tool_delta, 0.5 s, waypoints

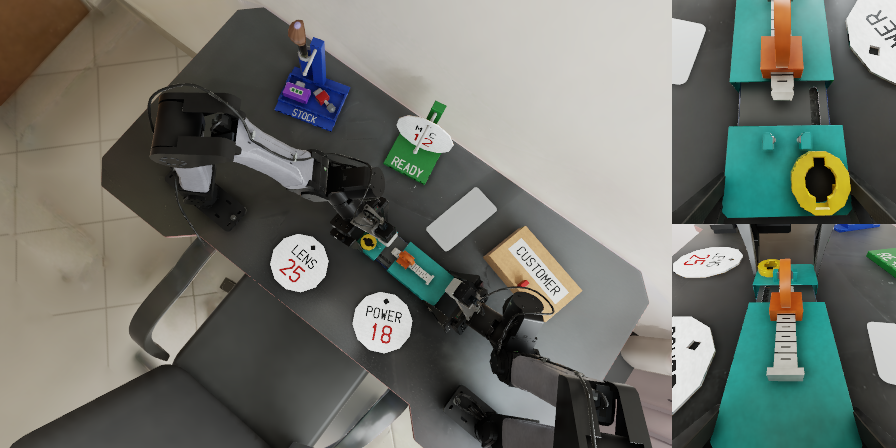R 228 934 36, -69 45 57, 64 0 77, 82. L 79 931 160, 48 76 -43, -66 -1 -75, 82. Camera 952, 0 98 19, 100 0 0

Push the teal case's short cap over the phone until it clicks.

R499500499499500499483 L514499511499500500484
